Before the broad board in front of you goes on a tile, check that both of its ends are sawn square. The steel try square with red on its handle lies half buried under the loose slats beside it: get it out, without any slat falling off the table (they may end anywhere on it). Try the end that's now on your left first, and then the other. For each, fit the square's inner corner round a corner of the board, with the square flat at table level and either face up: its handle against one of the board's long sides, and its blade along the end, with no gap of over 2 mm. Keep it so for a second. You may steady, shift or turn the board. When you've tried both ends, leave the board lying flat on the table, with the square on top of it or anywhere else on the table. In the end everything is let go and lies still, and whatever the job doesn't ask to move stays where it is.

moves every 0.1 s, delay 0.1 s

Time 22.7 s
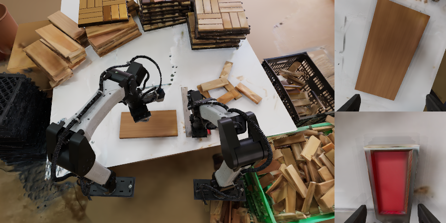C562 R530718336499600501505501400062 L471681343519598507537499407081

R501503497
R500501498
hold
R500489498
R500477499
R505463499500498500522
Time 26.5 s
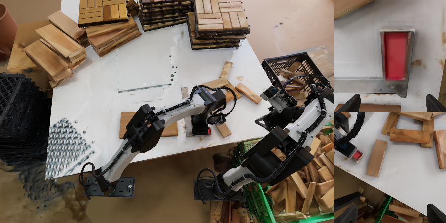C562 R590670335463583541577503564083 L529709337500600499506499400081

hold
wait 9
L501506499
L502513498
L503520498
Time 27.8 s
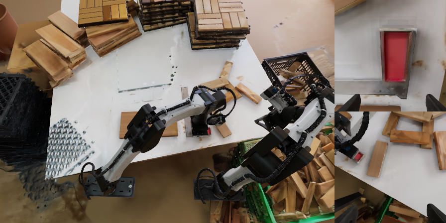C562 R590669335463583542577503564083 L529710337500600499506499400081

L503528496
L504529496
L504526497
L505517499
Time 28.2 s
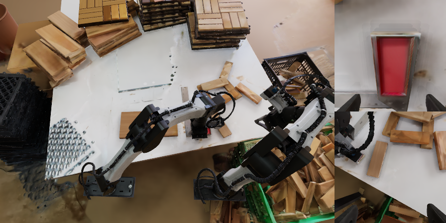C562 R590669335463583542577502564083 L529718335499600498506498400081

L504509500
L503505500
L501504499
L500504499501500500460
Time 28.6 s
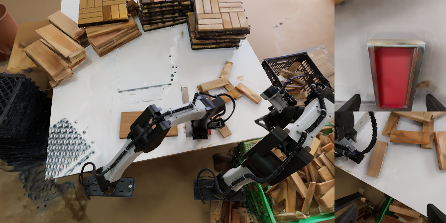C562 R590669335463583542577502564083 L530719336500600499506499400081

L500504499500500500460
L500503499500500500460
L500502499500500500460
L500502500500500500460
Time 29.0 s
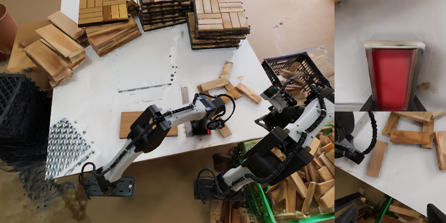C562 R590669335463583542577502564083 L530720336500600499506499400042

L500502500500500500460
L499491499
L499480499
L500467500
L500455500
L486452498
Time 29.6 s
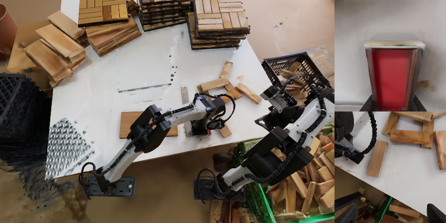C562 R590669335463583541577503564083 L530718335499600498506499400042

L471455495
L447462490
L438460492502501496490
L436460500505501492490
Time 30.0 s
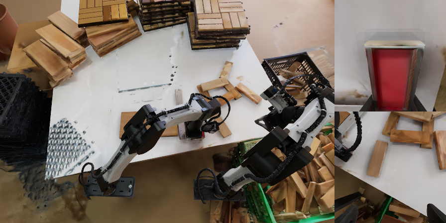C562 R590669335463583541577502564083 L519715330493600495506495400042

L434465502505500492490
L438472502506501492490
L442476501506503492490
L443478500506504492490
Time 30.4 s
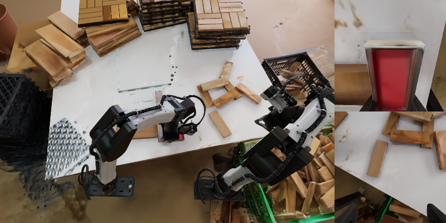C562 R590669335463583541577502564083 L494711325494600494509494401042

L441478501506505492490
L440480500506505493490
L438481499506506494490
L438483498506506495490
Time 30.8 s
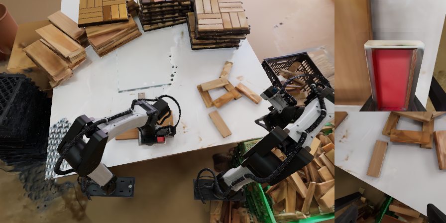C562 R590669335463583541577502564083 L469709321497600494511495401042

L436484497506507496490
L435485495505507497490
L433486493504508498490
L442489491503509499490
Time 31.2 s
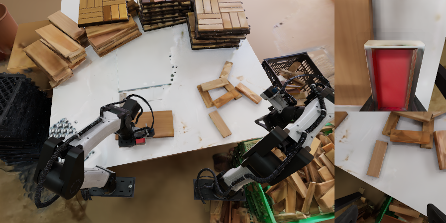C562 R591669335463583541577502564083 L450708320500600498513498401042

L451492489501511500490
L472497490501512500490
L487501493501511499490
L496504497502509499490
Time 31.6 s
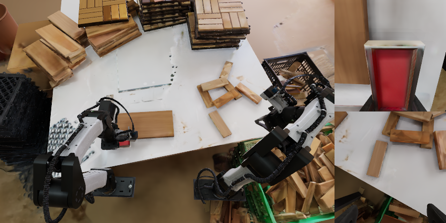C562 R591669335463583542577502564083 L436709316500600497511497401042

L499505503504506499490
L500501507505504499490
L500497508505502499490
L500494508504502499490
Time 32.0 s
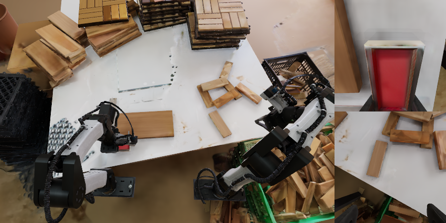C562 R591669335463583542577502564083 L435713315500600496506496400042

L500494506504502499490
L500494505503502499490
L500494504503502499490
L500494504503501499490
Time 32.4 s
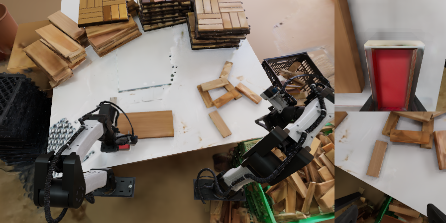C562 R591669335463583542577502564084 L435713315500600497505497400042

L500494504
L500494504
L501494503
L501496502
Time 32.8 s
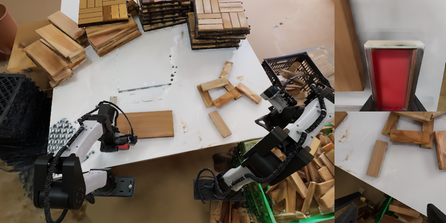C562 R591669335463583542577502564084 L435712316500600499505499400042

L501497502
L501498501
L501498501
L501498501
L501498501
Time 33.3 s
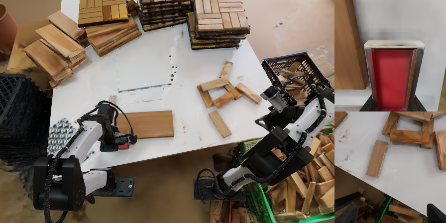C562 R591669335463583542577502564084 L435712316500600500505500400042

hold
hold
L500500498
hold
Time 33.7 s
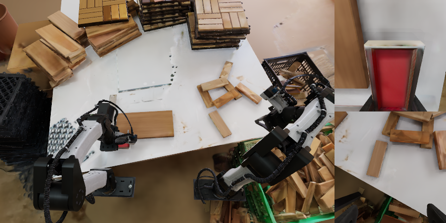C562 R591669335463583542577502564084 L435711317500600500505500400042

hold
hold
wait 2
L493505496
L486510493500499500490
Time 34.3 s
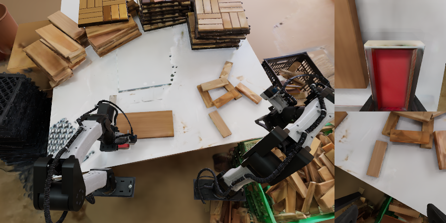C562 R591669335463583542577502564084 L435711316501600500505500400042

L486517492
L491524492
L497527495
L499527499
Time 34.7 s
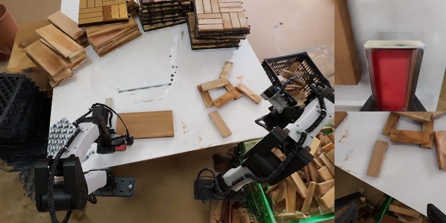C562 R591669335463583542577502564084 L431714314501600499508499400042

L500522501
L500517500
L500512500
L500511498
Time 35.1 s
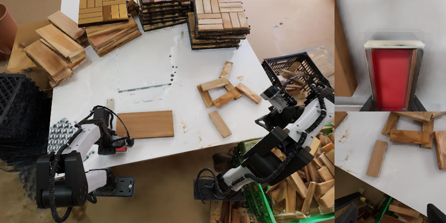C562 R591669335463583542577502564084 L431718315501600500506500400042

L500511496499500500515
L500511495498500500515
L500508496498500500514
L500506496
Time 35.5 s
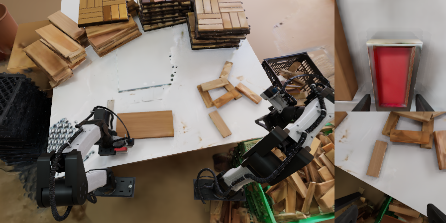C562 R591669335463583542577502564084 L431719315501600501506501400055

L500504496
L500502496
L500492497
L500483497
